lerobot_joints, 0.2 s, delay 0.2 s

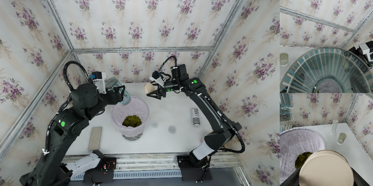R joints 26 94 109 -53 -42 -32, 317 -18 384, 23 86 -46, 97 -22 8, 75. L joints -35 60 96 -51 -9 -29, 240 155 477, 86 -43 -26, -30 -86 41, 76. Camera -127 53 878, 64 -2 -77, -2 -100 0
{"right_j1.pos": 26.0, "right_j2.pos": 94.1, "right_j3.pos": 108.5, "right_j4.pos": -52.9, "right_j5.pos": -42.0, "right_j6.pos": -32.2, "right_grip.pos": 80, "left_j1.pos": -35.5, "left_j2.pos": 60.3, "left_j3.pos": 95.6, "left_j4.pos": -51.0, "left_j5.pos": -8.6, "left_j6.pos": -28.6, "left_grip.pos": 81}

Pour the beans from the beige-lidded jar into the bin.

{"right_j1.pos": 26.0, "right_j2.pos": 94.0, "right_j3.pos": 108.8, "right_j4.pos": -56.3, "right_j5.pos": -42.0, "right_j6.pos": -32.1, "right_grip.pos": 63, "left_j1.pos": -35.6, "left_j2.pos": 60.0, "left_j3.pos": 96.5, "left_j4.pos": -49.0, "left_j5.pos": -9.9, "left_j6.pos": -28.0, "left_grip.pos": 63}
